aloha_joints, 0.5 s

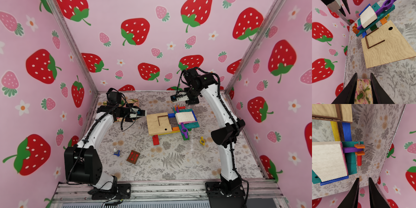R joints 24 127 148 -92 3 -77, 432 -129 250, 32 8 -95, 93 15 32, 22. L joints -7 88 74 -40 44 87, 361 148 230, 34 -74 -58, -83 6 -56, 30. Camera -107 71 893, 63 -1 -78, -2 -100 0
[-0.117, 1.537, 1.289, -0.695, 0.760, 1.522, 0.32, 0.415, 2.223, 2.582, -1.603, 0.058, -1.339, 0.24]

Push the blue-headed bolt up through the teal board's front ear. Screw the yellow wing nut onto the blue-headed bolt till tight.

[0.048, 1.473, 1.237, -0.828, 0.767, 1.589, 0.31, 0.401, 2.215, 2.524, -1.626, 0.051, -1.150, 0.23]
